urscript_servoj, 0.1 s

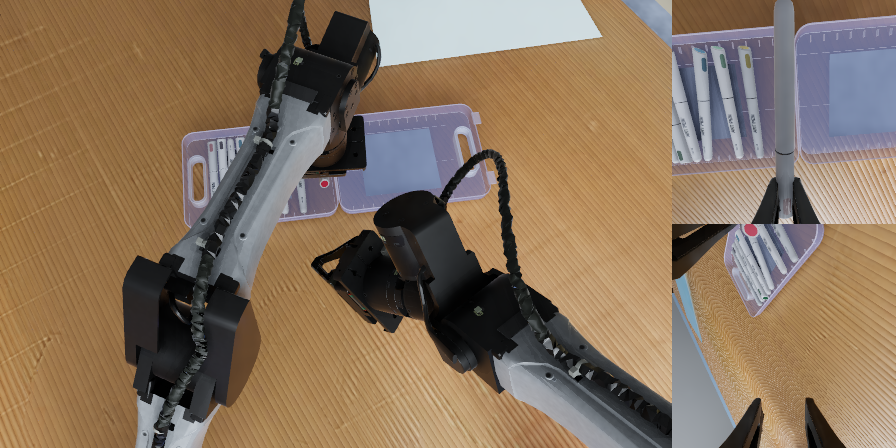R joints 31 80 49 -14 -18 76, 302 6 127, 42 60 -68, -43 -53 -73, 32. L joints -28 139 135 -76 -4 -25, 457 -1 95, 20 -3 -98, -5 -100 2, 12. Camera 76 22 798, 39 -4 -92, -10 -99 0
servoj([0.5339, 1.4023, 0.8494, -0.2417, -0.3067, 1.3217]) # right
rq_move(169) # right
servoj([-0.4869, 2.4233, 2.3611, -1.3180, -0.0689, -0.4377]) # left
rq_move(223) # left

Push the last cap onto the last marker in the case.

servoj([0.5305, 1.3941, 0.8305, -0.2634, -0.2458, 1.2828]) # right
rq_move(167) # right
servoj([-0.4913, 2.4391, 2.3170, -1.2685, -0.1130, -0.5307]) # left
rq_move(255) # left
